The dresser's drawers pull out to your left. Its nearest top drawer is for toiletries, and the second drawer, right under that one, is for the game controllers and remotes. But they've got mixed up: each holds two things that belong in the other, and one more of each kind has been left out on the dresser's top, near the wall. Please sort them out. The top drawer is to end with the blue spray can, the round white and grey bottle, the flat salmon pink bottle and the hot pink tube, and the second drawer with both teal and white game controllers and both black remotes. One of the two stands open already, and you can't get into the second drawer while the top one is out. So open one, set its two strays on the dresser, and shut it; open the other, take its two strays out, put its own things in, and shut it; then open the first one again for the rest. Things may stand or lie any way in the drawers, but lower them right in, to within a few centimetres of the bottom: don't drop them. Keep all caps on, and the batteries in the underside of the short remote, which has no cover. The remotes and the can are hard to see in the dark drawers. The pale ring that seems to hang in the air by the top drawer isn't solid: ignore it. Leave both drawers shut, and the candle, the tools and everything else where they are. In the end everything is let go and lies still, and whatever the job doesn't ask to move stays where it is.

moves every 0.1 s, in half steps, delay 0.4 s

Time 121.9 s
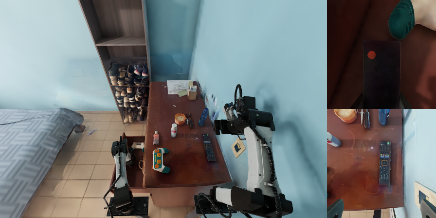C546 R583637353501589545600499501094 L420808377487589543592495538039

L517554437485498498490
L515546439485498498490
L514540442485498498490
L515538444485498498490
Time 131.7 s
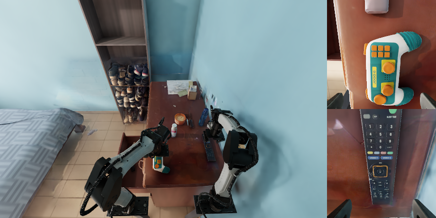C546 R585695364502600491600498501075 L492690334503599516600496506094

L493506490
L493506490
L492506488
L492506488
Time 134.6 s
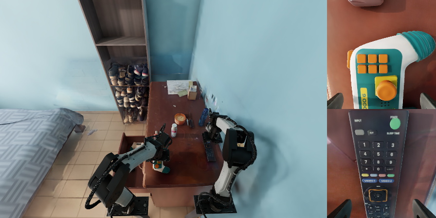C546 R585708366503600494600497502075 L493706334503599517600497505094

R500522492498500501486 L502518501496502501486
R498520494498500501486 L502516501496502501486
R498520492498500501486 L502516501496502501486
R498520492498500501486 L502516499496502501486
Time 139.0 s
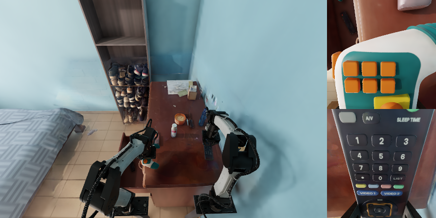C546 R575692358502599488599496487050 L473697336503599514600497500063

R429470477499528502490 L447502524508506498490
R431474477501532502490 L452508535512510499490
R428478475501536502490 L450516544514512498490
R414478471500538500490 L436524550516510497490
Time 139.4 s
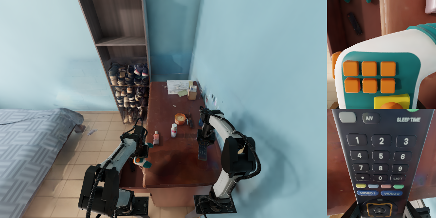C546 R566688355502599488597495477050 L462697337503599513600497501063

R430482475499528502490 L452524541513508500490
R431484477501530502490 L457536540511508501490
R427486480501534504490 L456544542508508500490
R415488481503536503490 L443556546508506500490
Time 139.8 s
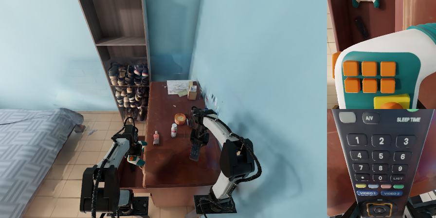C546 R556685352501599489594495465050 L452697341503598519600497501063

R429488485504528505490 L453544537508504500490
R427492494506528507490 L464548540510506499490
R421498502511530509490 L471558544510506499490
R405500509514532511490 L464576548508502500490
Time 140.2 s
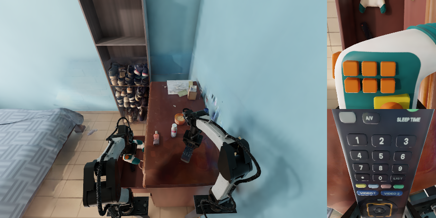C546 R546684349500599489589495456050 L444703344502598520600497501063

R418502512514524511490 L471562536506502500490
R419510507509526510490 L478562538508502500490
R418520503505526509490 L481566543510504499490
R405528495503526510490 L481586543508502500490
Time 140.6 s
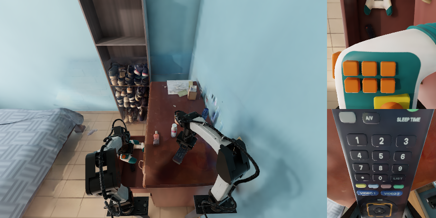C546 R535684346498600492584497446050 L437713348502598520600498502063

R420528498502520508490 L487568533508502498490
R421540500500520508490 L491566534508500500490
R421548502500522508490 L492570538510500499490
R410560497500520508490 L493588540508498498490
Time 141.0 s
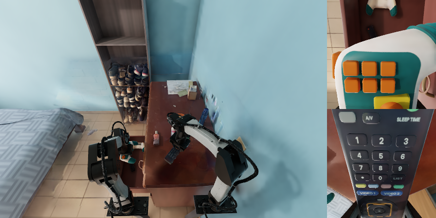C546 R526684344495600495580501440050 L435722352502598520600498502063

R426552495500516506490 L496570530506498498490
R438566495499514504490 L498566536508496500490
R450580494499512504490 L498564549513496500490
R451598489497510503490 L497582553510494499490
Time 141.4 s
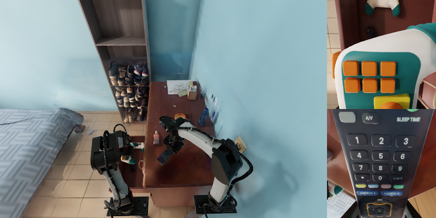C546 R517688343492600497575504434050 L434733354502598519600498503063

R459584489496508501490 L498564544508494500490
R480580487494506495490 L503562545509496502490
R501582481491504492490 L505566546509496503490
R516594470488502487490 L508584548507498504490
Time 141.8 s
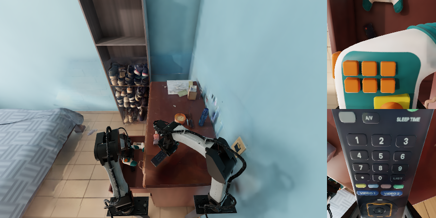C546 R510695341490600498573505432050 L433745355502598518600497504063

R514582471488502487490 L506568534505496503490
R503558480491502492490 L508570529505496503490
R493536492 L508572533506496505490
R491530492 L512588540506496505490
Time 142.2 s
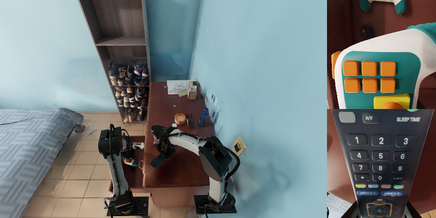C546 R511704339493600495572501431050 L435755359502598519600496505063

R493530490 L510570528506498505490
R495530489 L515570523
R497526488 L518572524503496503490
R499518490 L522588531503496503490
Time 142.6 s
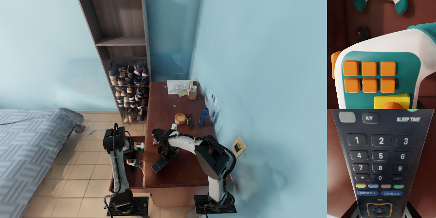C546 R512708338495600493572498431050 L436766362502598518600497506063

R499508496 L521570521
L523572514
L522576512
L525592522
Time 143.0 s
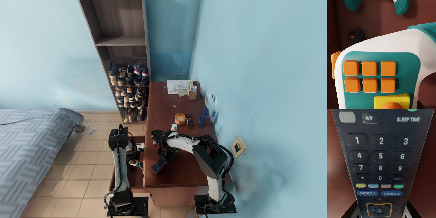C546 R511711337497600491572496431050 L439777366502598518600497506063

L522574510
L520574505499498502490
L518580503497498503490
L519590507497500503490
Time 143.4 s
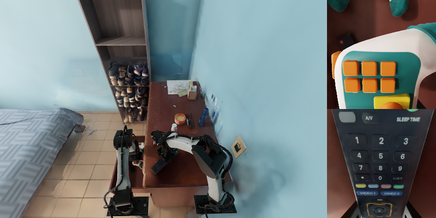C546 R511711337496600492571497430050 L443787368502598518600497506063

L518576491494500502490
L515570475490500501490
L509564472490500501490
L506562479492500500490
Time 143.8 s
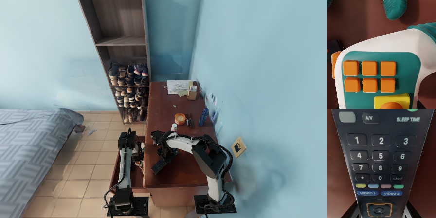C546 R511711337496600492571497430050 L446797373502598520600497505063

L508556477492500500490
L507550475492500500490
L509546474492500500490
L509544472492502500490
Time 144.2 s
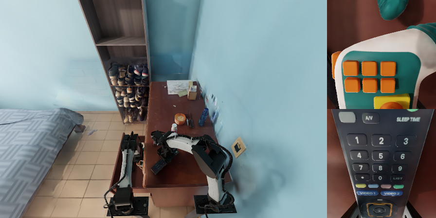C546 R511711337496600492571497430050 L447805373502598518600497505063

L509542472492502500490
L510542472492502500490
L510542472492502500490
L510536472492502500490
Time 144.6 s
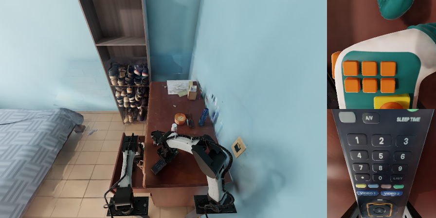C546 R511711337496600492571497430050 L447809373502598518600497505063

L509530472492502500490
L509526472492502500490
L507524473492502500490
L509524472494502500490
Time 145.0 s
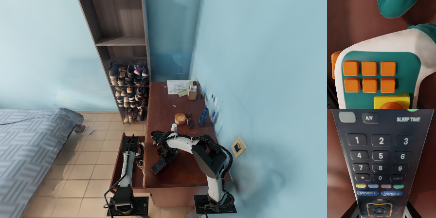C546 R511711337496600492571497430050 L447812373502598517600497504063

L508526471492502500490
L507524473494500500490
L505514482
L501504496
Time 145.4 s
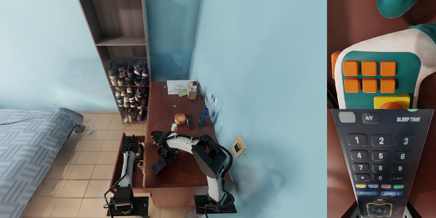C546 R511711337496600491571497430050 L447812373502599517600497504063

L499498504
L500496506
L498496507
L500496506
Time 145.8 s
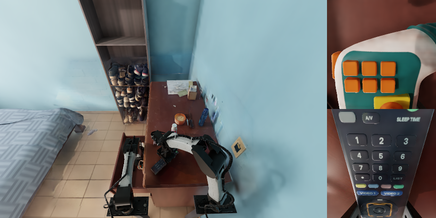C546 R511711337496600491571497430050 L448815369503599513600497504063

L500496506
L500496506
L499496504
L500496506
L499496504
R497508503502500501490 L499504504
R495518506 L499510504
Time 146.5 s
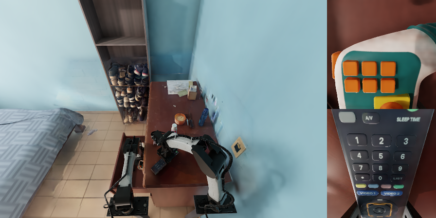C546 R511711337496600491571496430050 L448815369503599513600497504063

R495516504503500503540 L499510504501502502533
R495516504503500503540 L499510502501502502533
R495514504503500503528 L500512492498502501521
R495510504503500503505 L501516481
R495508504 L500516477
R497508503 L500516477
R497506503 L501516477
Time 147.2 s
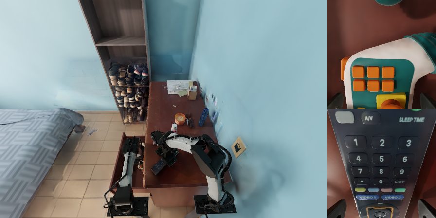C546 R511712337497600491571496430090 L448815372503599516600497504094

R498504501 L500516479
R511486488496498495500 L499490490498500501500
R527472478490498488500 L499462504504500501500
R536434479492488486500 L498422507507502502500
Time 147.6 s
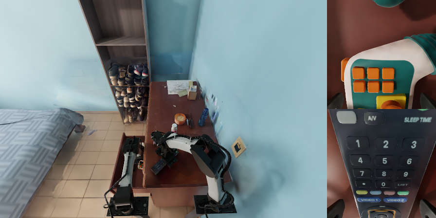C546 R511713337496600492571497430092 L448815372503599516600497504094

R543396483495480485500 L497382524511504501500
R558364493505468488500 L493342548515510500500
R552382499508474493500 L491368569519510501500
R570376498512470492500 L490368551515516500500
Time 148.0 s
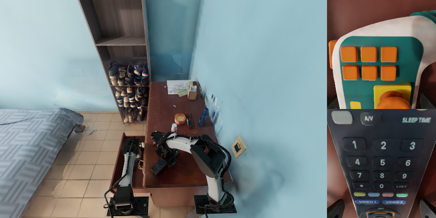C546 R512713336499599489572494431092 L449816363503599510600496504094

R596388499514464490500 L481376508503518497495
R621386500517458489500 L475362466493522496495
R622396497518458491500 L466368468492520494500
R619418488516458489500 L461376489498518494500
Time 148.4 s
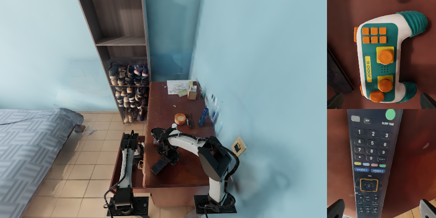C546 R516699335502600491580493441092 L448798369503599515600497500094

R609444482513458486500 L467388493500516492500
R583464486506468486500 L481420485498514492500
R580464487509470489500 L489420478495514491500
R582462488510468491500 L492412473495514491500
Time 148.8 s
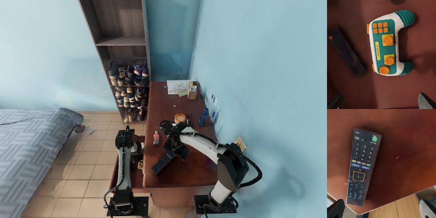C546 R531684337503600501590498457092 L443778364503599512600498491089

R595458484512466490500 L491396469495516491500
R575460486512474492500 L491412484500512492500
R571464485510470493500 L497412482500512492500
R572470483510468491500 L506412471497514490500
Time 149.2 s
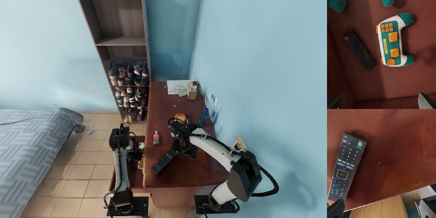C546 R538681337506600504595496469092 L440770361505599509599497486089

R585468483510466491500 L508398458495516491500
R566470485508472493500 L505414474498512492500
R561468482509470495500 L507414475500512492500
R561472480508466498500 L515414464497514490500
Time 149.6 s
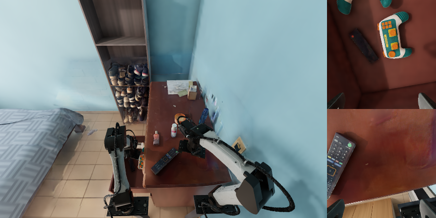C546 R548677337505599510598496483092 L439757359506599509598496480089

R570470475509464502500 L519402453495516489500
R552472478507470502500 L515418464497514490500
R554472478509472503500 L517418466497514490500
R563472481509472503500 L523420458493516492500
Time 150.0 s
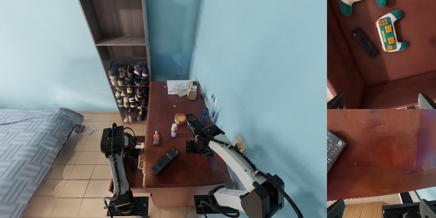C546 R557674336505599514600496495092 L439746357507599509596495474089

R582468482511474503500 L529406450493518490500
R558470483511476501500 L525422459495514491500
R547472484511482501500 L531422457495514491500
R547470488513492500500 L539424449493516490500
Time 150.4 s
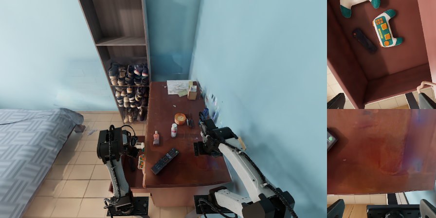C546 R565671336503598518600497503092 L440736355508599508595495468089

R566464491515506500500 L547412447493518490500
R548466492514504498500 L539426457495516491500
R520466496512498499500 L543428456495516491500
R499468498513494500500 L549428452495516491500
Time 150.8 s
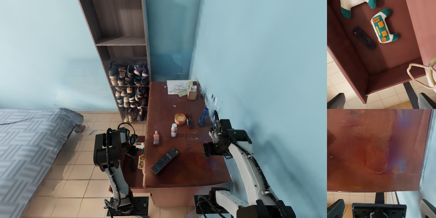C546 R576670335502598520600497506092 L441725353509599507593495463089

R498468499513494500500 L557412454496516493500
R498470499513496500500 L546426464500514494500
R498470499513496500500 L548428465498510494500
R498474499510498499500 L552428466499506496500
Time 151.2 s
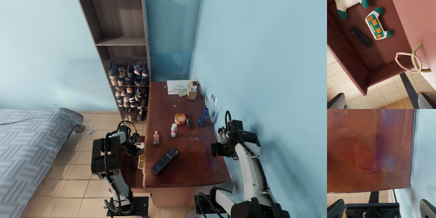C546 R583669334503598521600497502092 L447714349510599506589494456089

R499484498506500500500 L563414465
R499494498 L546426474
L546432472502498499500
L553438468500500500500
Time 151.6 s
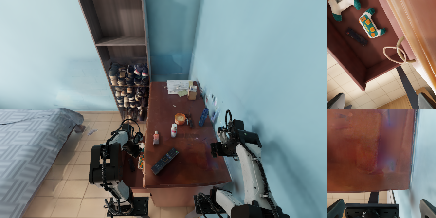C546 R582666334502597525600496504092 L453707345510599504586493450089

L569432465501506502500
L546438474
L545444476504498501500
L552448472504498501500
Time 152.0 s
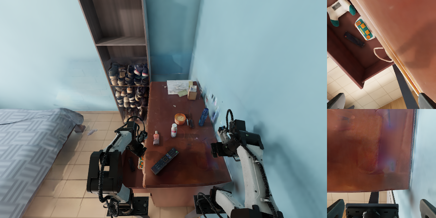C546 R582665334502597526600497504092 L462699343510599505584494446089

L571444471504502501500
L552450478506500500500
L549456483508498498500
L556464484510498497500
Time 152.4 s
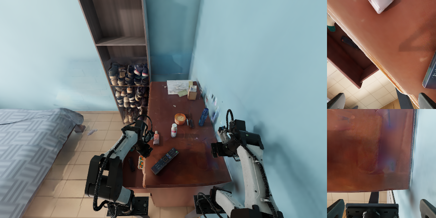C546 R582665334502597526600497504092 L471693341509599505581496441089

L575464484512502497500
L558466491511500495500
L554478499511498495500
L551488504510496493500
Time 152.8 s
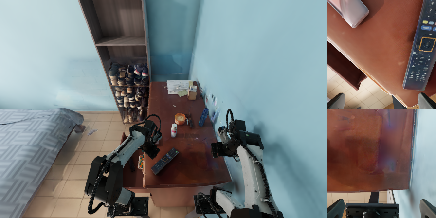C546 R582665334502597526600497504092 L482690338509599506578497437089

L559494503510500493500
L559498508512500492500
L539494513510498493500
L528498510508498493500
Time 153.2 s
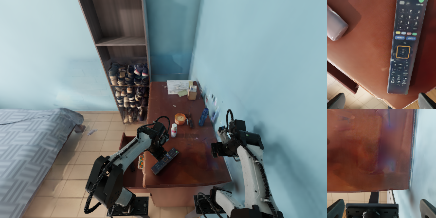C546 R582665334502597526600497504092 L492688336510599508575497433089

L518502505505498496500
L516506499503500497500
L513508496502500499500
L511510495502500499500
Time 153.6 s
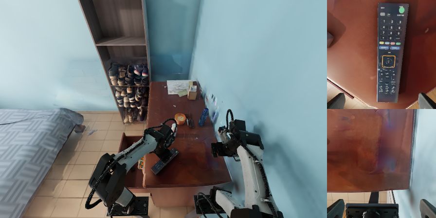C546 R582665334502597526600497504092 L499690335512599509573497431089

L508512491500500500500
L507514489500500500500
L503516489498500501500
L502514491
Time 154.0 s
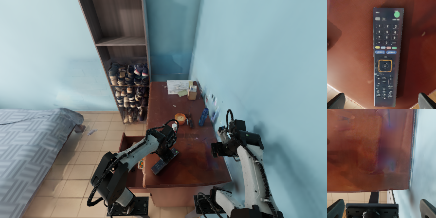C546 R582665334502597526600497504092 L502691335512599509571497430089

L498508494
L498504494
L498504494
L498504494
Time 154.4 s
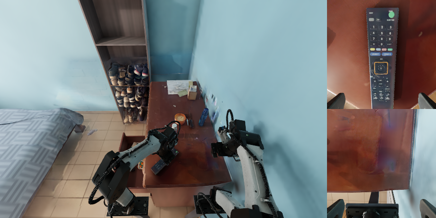C546 R582665334502597526600497504092 L503693334512599508570497429089

L498504494
L498502494
hold
L500494500
L501492502
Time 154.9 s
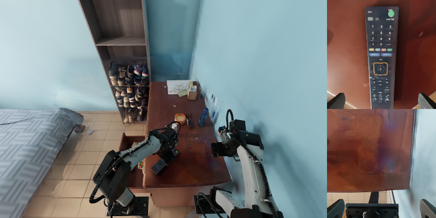C546 R582665334502597526600497504092 L503694333511599507570497429089

L501492502
L500494500
L501494502
L500494500
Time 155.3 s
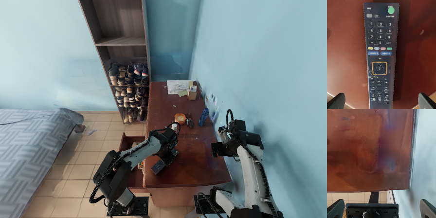C546 R582665334502597526600497504092 L503694333511599507571497429089

hold
hold
hold
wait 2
L510504514507500496500
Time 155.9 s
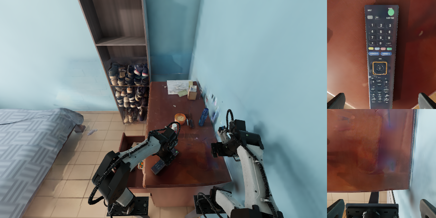C546 R582665334502597526600497504092 L503693333512599508571497429089

L521506529512500490500
L527534534514502490500
L527560534512502490500
L519558523507502494500
L512570511498502501500
L505572503495502504500
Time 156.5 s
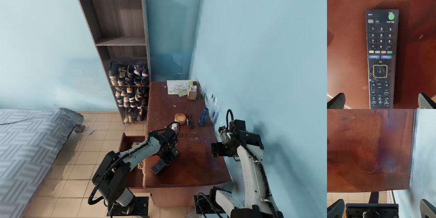C546 R582665334502597526600497504092 L505694335515598512571498429089

L501568498493502506500
L495560491492502507500
L495550491492502507500
L496536495493502506493
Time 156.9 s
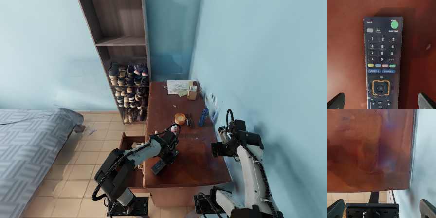C546 R582665334502597526600497504092 L506703337516598513571498429089

L497530497493502504493
L499522498495502504486
L499520498497502503486
L499520496495502504486
